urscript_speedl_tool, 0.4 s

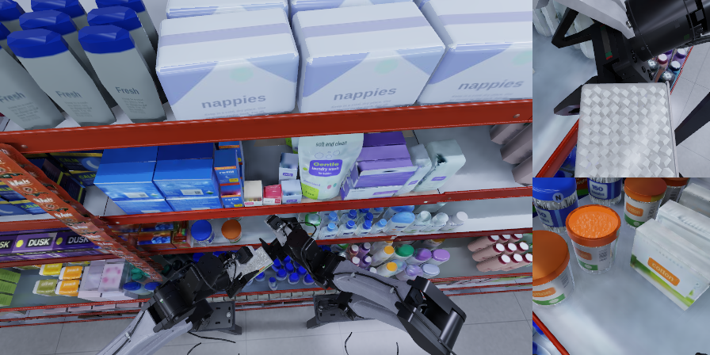R 1 869 313, -58 48 65, 71 -8 70, 90. L -63 812 190, 69 57 45, 55 -1 -83, 46. Camera 980, -2 86 51, 100 2 0

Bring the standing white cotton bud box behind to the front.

speedl(in_tool([-0.001, 0.029, 0.085, -0.21, 0.07, 0.19]), a=5) # right
rq_move(7) # right
speedl(in_tool([-0.068, -0.074, 0.005, 0.25, -0.03, -0.19]), a=5) # left
rq_move(138) # left
